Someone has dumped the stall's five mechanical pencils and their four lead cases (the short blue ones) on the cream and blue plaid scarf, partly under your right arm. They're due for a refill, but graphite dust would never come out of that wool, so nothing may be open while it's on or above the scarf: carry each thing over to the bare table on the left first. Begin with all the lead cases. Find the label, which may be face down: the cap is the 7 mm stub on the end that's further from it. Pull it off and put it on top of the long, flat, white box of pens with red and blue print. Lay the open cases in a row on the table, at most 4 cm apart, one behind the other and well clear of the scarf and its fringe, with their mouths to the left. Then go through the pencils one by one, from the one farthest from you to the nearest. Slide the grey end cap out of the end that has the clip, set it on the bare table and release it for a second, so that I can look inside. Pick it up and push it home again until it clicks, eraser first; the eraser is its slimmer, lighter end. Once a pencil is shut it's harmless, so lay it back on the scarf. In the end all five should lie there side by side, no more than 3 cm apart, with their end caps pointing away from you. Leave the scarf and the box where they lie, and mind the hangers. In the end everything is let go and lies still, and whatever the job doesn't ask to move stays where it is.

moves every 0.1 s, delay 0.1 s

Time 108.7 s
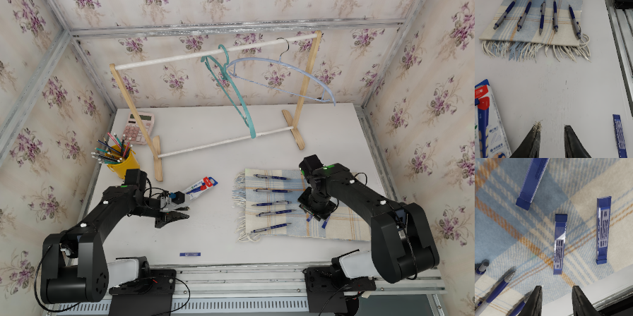C557 R558717335501600497573498432030 L456706333579561509511502401025

R500499496 L504492496497501496500
R500499496 L502495497497500497500
R500499497 L501498498
hold
hold
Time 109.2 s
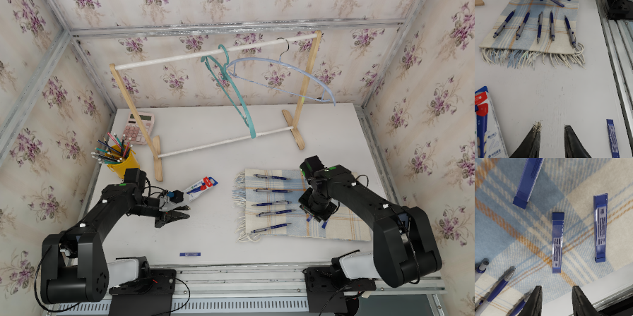C557 R558717334500600499573499431030 L457704332581558508510499400025

hold
hold
hold
hold
hold
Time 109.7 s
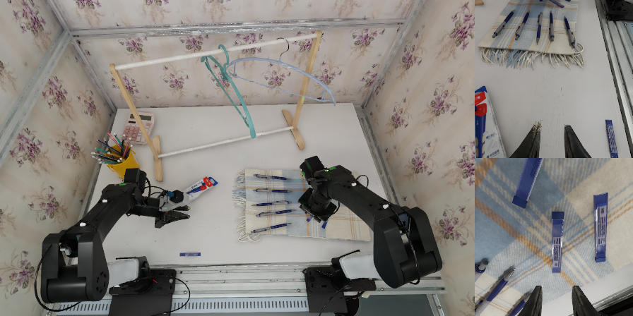C557 R558717334500600499573499431030 L457704332581558507510498401025

hold
R500503499
R500506499
R501508499
R500508500
R500509501
R500509501
R500510500
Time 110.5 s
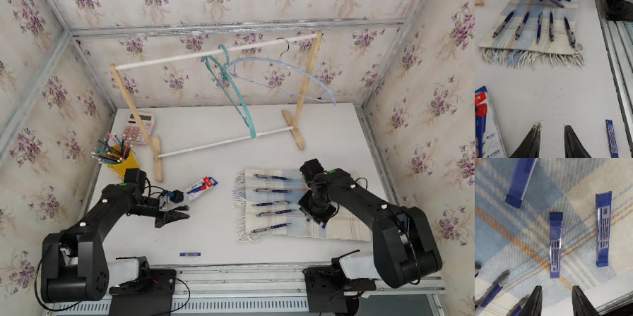C557 R558720333500600499573500432030 L457704332581558507510499400025

R500510501
R500511501
R500511501
R500512500
R500511500
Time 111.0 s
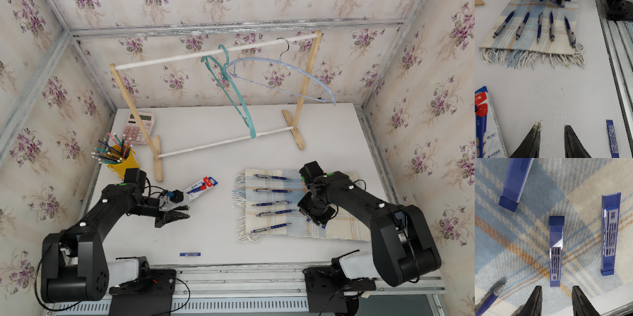C557 R558723333500600500573500432030 L457704332581558507510499400025

R500511500
R500511501
R500511501
R500512500
R500512500
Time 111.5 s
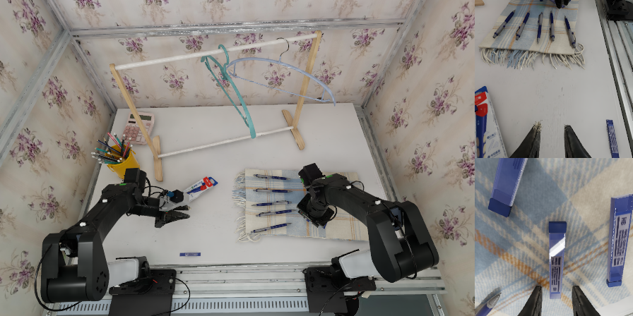C557 R558726334500600500573500432030 L457704332581558507510499400025

R500512500
R500500500500500500500
R500500500
hold
hold
